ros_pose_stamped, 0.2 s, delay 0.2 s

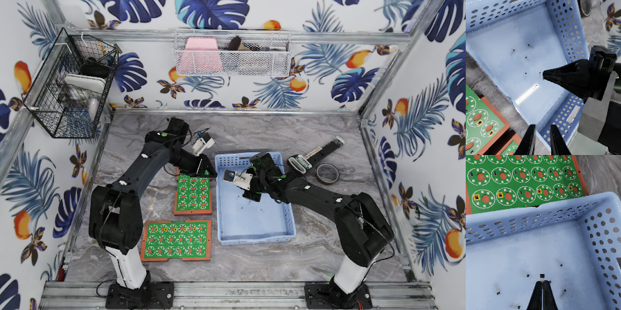R 344 -4 91, 35 53 -77, 94 -23 27, 2. L 346 94 168, -2 -70 -71, -37 -66 66, 15. Camera -110 43 981, 55 -2 -84, 0 -100 2
right_pose: {position: {x: 0.3442, y: -0.0036, z: 0.0909}, orientation: {x: -0.715, y: -0.613, z: -0.324, w: 0.091}}
right_gripper: {position: 0.0025}
left_pose: {position: {x: 0.3463, y: 0.0939, z: 0.1681}, orientation: {x: 0.908, y: -0.179, z: 0.060, w: 0.375}}
left_gripper: {position: 0.0155}

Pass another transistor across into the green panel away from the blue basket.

right_pose: {position: {x: 0.3507, y: 0.0199, z: 0.1275}, orientation: {x: -0.688, y: -0.587, z: -0.411, w: 0.113}}
right_gripper: {position: 0.0000}
left_pose: {position: {x: 0.3521, y: 0.0762, z: 0.1658}, orientation: {x: 0.900, y: -0.183, z: 0.068, w: 0.389}}
